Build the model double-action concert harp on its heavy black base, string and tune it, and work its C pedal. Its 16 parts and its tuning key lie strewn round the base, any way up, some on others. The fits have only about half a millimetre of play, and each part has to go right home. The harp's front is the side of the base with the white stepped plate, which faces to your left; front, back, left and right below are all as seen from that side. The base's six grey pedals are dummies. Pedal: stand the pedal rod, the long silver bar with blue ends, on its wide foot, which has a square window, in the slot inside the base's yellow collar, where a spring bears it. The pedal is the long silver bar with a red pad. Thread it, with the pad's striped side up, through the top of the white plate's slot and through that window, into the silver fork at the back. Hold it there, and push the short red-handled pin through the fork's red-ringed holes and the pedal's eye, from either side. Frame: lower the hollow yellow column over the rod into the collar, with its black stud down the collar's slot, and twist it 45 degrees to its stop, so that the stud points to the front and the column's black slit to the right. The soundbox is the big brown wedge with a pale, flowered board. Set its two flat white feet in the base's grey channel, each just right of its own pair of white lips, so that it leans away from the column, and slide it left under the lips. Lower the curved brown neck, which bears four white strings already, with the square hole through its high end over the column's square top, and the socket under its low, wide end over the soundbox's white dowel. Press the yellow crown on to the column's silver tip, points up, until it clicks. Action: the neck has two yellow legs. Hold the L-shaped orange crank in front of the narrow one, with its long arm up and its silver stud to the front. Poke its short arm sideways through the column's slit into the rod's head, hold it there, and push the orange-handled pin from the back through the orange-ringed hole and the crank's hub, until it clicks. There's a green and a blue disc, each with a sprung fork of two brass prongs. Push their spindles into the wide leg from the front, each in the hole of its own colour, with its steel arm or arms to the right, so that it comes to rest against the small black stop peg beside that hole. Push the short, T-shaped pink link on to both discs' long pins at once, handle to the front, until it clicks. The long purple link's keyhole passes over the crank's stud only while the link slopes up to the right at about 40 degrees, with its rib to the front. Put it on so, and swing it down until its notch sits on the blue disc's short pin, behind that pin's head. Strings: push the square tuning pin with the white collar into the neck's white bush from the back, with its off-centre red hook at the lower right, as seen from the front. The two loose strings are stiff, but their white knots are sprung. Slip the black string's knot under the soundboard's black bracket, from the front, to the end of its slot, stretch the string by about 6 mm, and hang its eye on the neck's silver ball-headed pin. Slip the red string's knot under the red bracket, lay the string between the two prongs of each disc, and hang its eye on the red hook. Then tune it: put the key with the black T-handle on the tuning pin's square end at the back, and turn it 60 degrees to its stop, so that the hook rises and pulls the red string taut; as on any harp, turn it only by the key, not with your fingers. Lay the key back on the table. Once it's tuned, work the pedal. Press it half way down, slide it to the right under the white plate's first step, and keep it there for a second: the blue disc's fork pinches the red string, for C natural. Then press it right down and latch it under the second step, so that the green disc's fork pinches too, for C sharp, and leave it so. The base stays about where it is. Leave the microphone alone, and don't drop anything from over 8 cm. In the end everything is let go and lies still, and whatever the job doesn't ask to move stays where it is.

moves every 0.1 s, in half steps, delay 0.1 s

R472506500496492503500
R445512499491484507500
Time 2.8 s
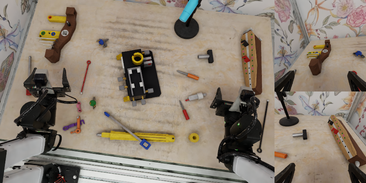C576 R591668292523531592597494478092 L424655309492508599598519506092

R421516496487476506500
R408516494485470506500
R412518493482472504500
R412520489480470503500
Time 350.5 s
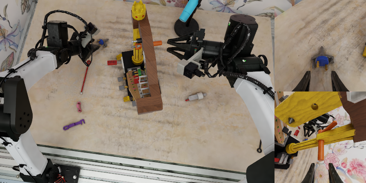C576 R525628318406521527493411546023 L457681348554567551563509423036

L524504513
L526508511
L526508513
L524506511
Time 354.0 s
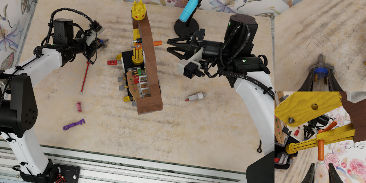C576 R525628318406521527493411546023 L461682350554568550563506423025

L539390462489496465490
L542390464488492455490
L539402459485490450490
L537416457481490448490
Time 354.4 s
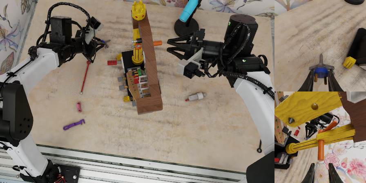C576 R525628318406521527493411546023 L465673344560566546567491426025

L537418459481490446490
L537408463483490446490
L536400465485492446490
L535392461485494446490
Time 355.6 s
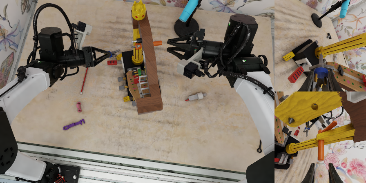C576 R525628318406521526493411546023 L476653322589535529544420460025

L526390426474522457490
L525392426473524461490
L522398422469524464490
L521400416469528468490
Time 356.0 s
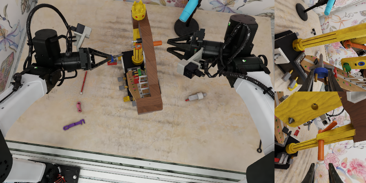C576 R525628318406521526493411546023 L479643313596522518526407475025

L523400412470530470490
L530394409476534473490
L534392407483538476490
L537410427495530480490
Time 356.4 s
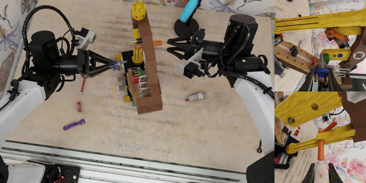C576 R525628318406521526493411546023 L484631301599510502510401494025

L531430447504522485490
L524448465511514490490
L517456476513510492490
L510462481515506494490
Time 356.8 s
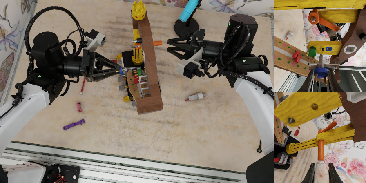C576 R525628318406521526493411546023 L489626297600506494506400498025

L510464485517504494490
L513466488517504494490
L515468492517502494490
L516470496518502496490
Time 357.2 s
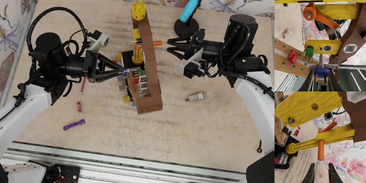C576 R525628318406521526493411546023 L491625295600505491505400498025

L512472500516500496490
L506474501516500496490
L502476502516498496490
L502478502514498496490
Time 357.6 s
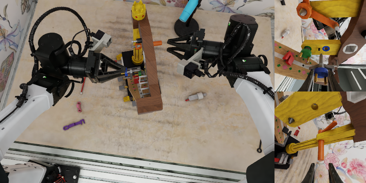C576 R525628318406521526493411546023 L493624295599505491505400497025

L502476502514498496490
L502476500514500496490
L500478500514500496490
L500480500512500496490
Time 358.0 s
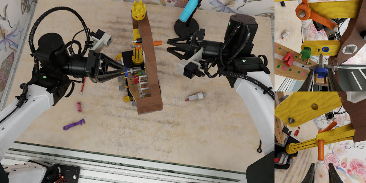C576 R525628318406521526493411546023 L493624295600505491504400496025

L500484498510500497490
L500488498508500497490
L500490498
L500494498
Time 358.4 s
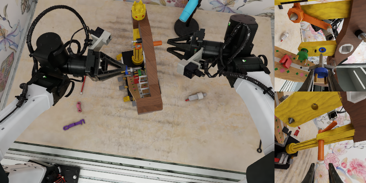C576 R525628318406521526493411546023 L493622295600504492503400491025

L499496496
L499498496
L499498496
hold
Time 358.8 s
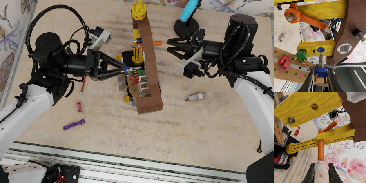C576 R525628318406521526493411546023 L493622295600503492502401490025

hold
L498504500
L498504500
L498504500
L498504500
L500504500
L504504501
L510506501
L514506502
L515504504
L511504507
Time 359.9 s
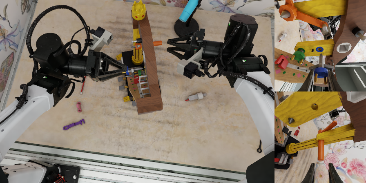C576 R525628318406521526493411546023 L494621294599503490502401490025

L507506507
L505506507
L505506507
L505506507
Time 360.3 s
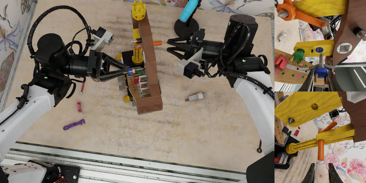C576 R525628318406521526493411546023 L495621294600503491502401490025

L505506507
L503506508
L503506508
L503504506
L501500504
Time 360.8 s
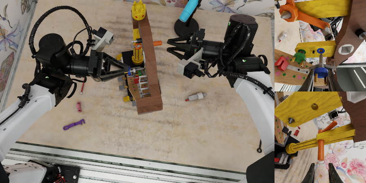C576 R525628318406521526493411546023 L495622295600503491502400491025

L500496502
hold
hold
hold
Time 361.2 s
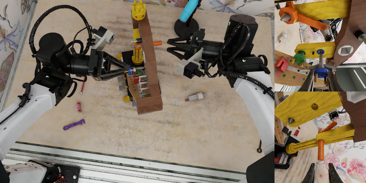C576 R525628318406521526493411546023 L495622295600503491502400490025

hold
L500502500
L502502502
L502502502
L502502502
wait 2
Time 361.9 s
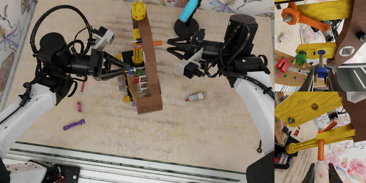C576 R525628318406521526493411546023 L495622296600503491503400491025

L504498499
L506498499
L508500501
L506500503
L508500503
L508500503
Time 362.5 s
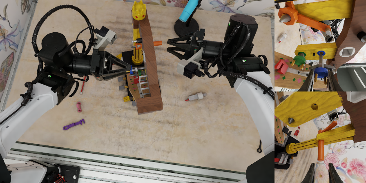C576 R525628318406521526493411546023 L497622296600503491502400491025

L506500503
L504500501
hold
hold
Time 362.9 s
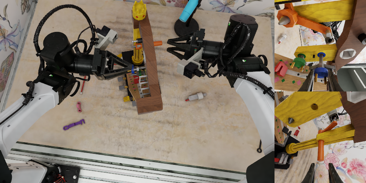C576 R525628318406521526493411546023 L497622296600503491502400491025

hold
L510500501
L516500502
L516500502
L514502502
L514502502
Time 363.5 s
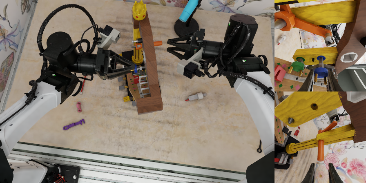C576 R525628318406521526493411546023 L500622297600503492503400490025

L517502504
L519502504
L517502504
L513502504
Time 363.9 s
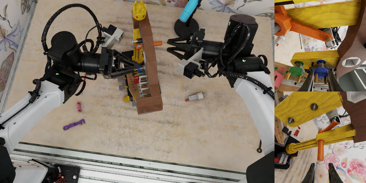C576 R525628318406521526493411546023 L503622297600503491502401490025

L508502503
L504502501
hold
hold
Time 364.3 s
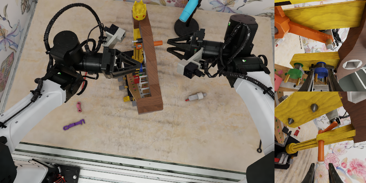C576 R525628318406521526493411546023 L503622297600503491502400490025

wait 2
L502502500500498500514
L502502500500498500508
L502502500498498500507
hold
L496504501
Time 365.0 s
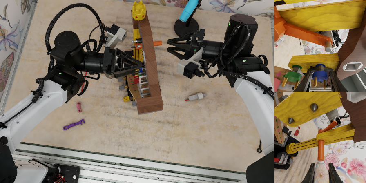C576 R525628318406521526493411546023 L504622297600503491502401490033

L496504499
L496504501
L484504502
L473504506
L460504505
L454502502
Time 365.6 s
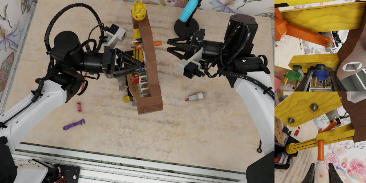C576 R525628318406521526493411546023 L503622298600503492502400491033

L455502496
L466500488
L472494486
L474492483
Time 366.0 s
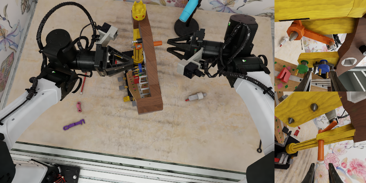C576 R525628318406521526493411546023 L498623300600503494503400493033

L470490486
L470490486
L470492486
L476494485
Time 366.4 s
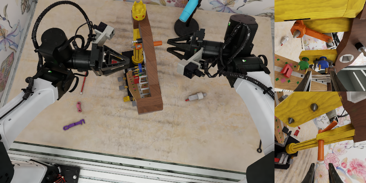C576 R525628318406521526493411546023 L495623300600503493503400492033

L482494484
L488492483
L490492483
L490492485
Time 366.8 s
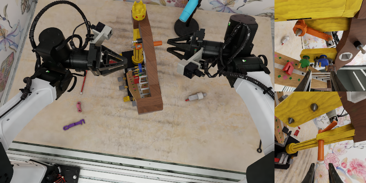C576 R525628318406521526493411546023 L494623300600503493503400492033

L490492487
L493496493
L497502496
hold
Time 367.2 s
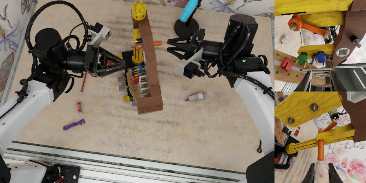C576 R525628318406521526493411546023 L493621298600503492502400491033

hold
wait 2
L494514503505492505500
L486528504510486511500
L478542505518478518500
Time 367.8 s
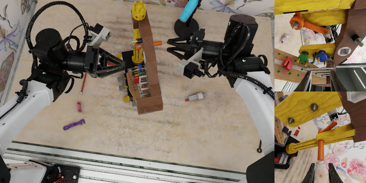C576 R525628318406521526493411546023 L492623297600505492504401490033

L471548508527472523500
L467556508534472528500
L465560509536474531500
L463562507537476537500
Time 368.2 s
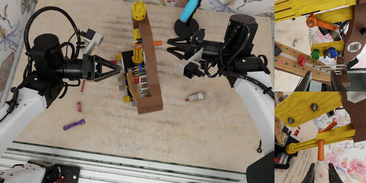C576 R525628318406521526493411546023 L488628297599514504514403479033

L460564505534478542500
L456564500530480546500
L451564498527482551500
L449564495523486553500
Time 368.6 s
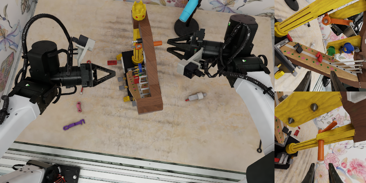C576 R525628318406521526493411546023 L482635297594529517534412465033

L447562493521490556500
L448558491520494556500
L450552490520500556500
L453544492521506556500
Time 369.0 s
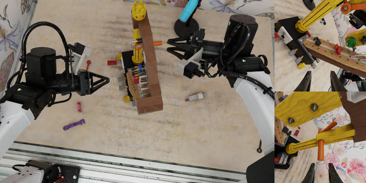C576 R525628318406521526493411546023 L476644294583549525555428458033

L455534494521510556500
L457528494521514554500
L457524492521518554500
L458524489519522552500
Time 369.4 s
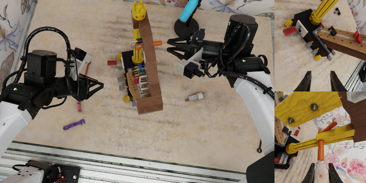C576 R525628318406521526493411546023 L469650293570566526569447450033

L458522489517526552500
L462522487515528550500
L464524487513532551500
L466528484509534549500
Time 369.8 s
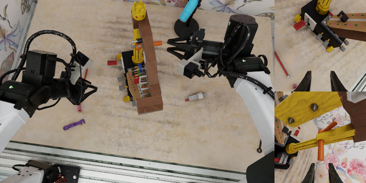C576 R525628318406521526493411546023 L463653291556579526572469438033

L464530485507536550500
L464532485504538548500
L463532483502538546500
L463530483498540547500
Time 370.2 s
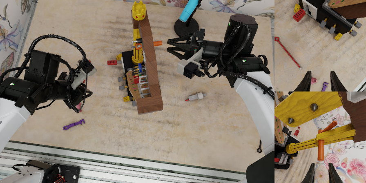C576 R525628318406521526493411546023 L458656289542588521565487425033

L463528483498540545500
L463528481496542543500
L461530479494542543500
L459530477489542542500
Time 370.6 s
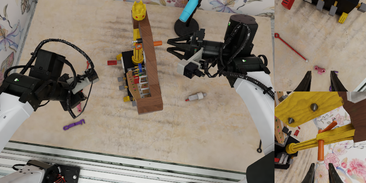C576 R525628318406521526493411546023 L453660286528595515550498414033

L457530479487544542500
L459530477487538538500
L463528479486532532500
L469524480488526528500
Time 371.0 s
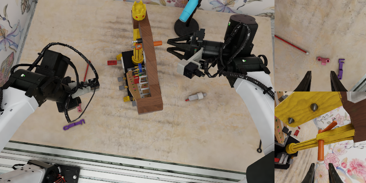C576 R525628318406521526493411546023 L447665283512599506531502405033

L478518485488518520500
L482518484490512515500
L486520484490506513500
L483522482488504514500
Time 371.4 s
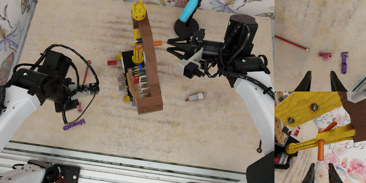C576 R525628318406521526493411546023 L445666283507600505524503403033

L483526482488502514500
L483528482487502512500
L483526482487502512500
L488520485489502510500
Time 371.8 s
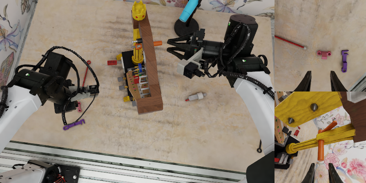C576 R525628318406521526493411546023 L443668282504600503523502403033

L490516489491500509500
L492514489493500507500
L492514489493500507500
L493512491493500507500
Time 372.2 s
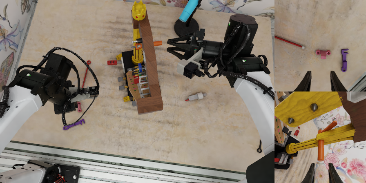C576 R525628318406521526493411546023 L442669281502600502522501402033

L493510493493498505500
L495508495493498505500
L497506494
L497500496
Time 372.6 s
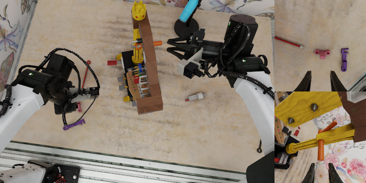C576 R525628318406521526493411546023 L442670281500600500522500402033

L499496496
L502496498
hold
L502496502
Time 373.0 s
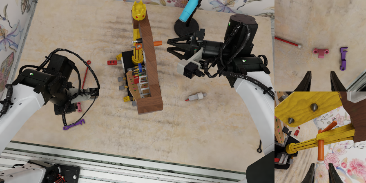C576 R525628318406521526493411546023 L441671280499600498522498403033

L503496504
L503498504
L503498504
hold
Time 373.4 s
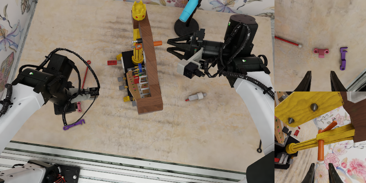C576 R525628318406521526493411546023 L441670280499600499523499403033

hold
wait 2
L504516497500504500500
L508530497500508500500
L508540497500508500500
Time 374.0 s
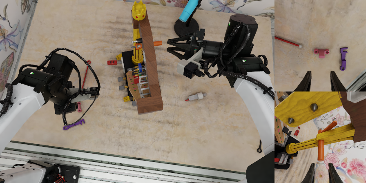C576 R525628318406521526493411546023 L442670280500600499522499402033

L503546496500508500500
L502544500500506500500
L500538502502506500500
L500530502502506500500
